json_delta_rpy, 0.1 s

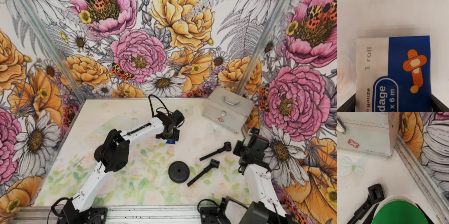R 278 -447 121, 66 -33 -67, -45 -89 0, 50. L 390 -65 33, 28 -2 -96, -16 -99 -2, 84. Camera -68 -61 797, 65 -1 -76, -1 -100 0

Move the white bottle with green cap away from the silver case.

{"right": {"position": {"x": -5.3, "y": -1.5, "z": -2.8}, "rotation": {"roll": 0.0, "pitch": 0.1, "yaw": -0.4}, "grip": 0.46}, "left": {"grip": 0.82}}
